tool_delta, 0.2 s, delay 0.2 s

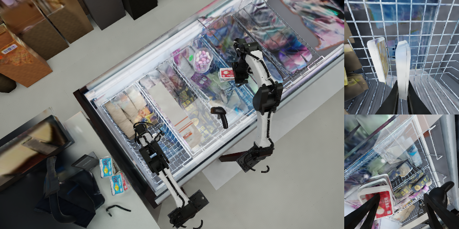R 362 1132 466, 3 98 -20, 4 -20 -98, 87. L -139 1452 129, 4 100 -9, 60 -9 -80, 15. Camera 1620, 0 97 23, 100 0 0

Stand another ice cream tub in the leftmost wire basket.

R494471505515498499499 L503486520507501500498
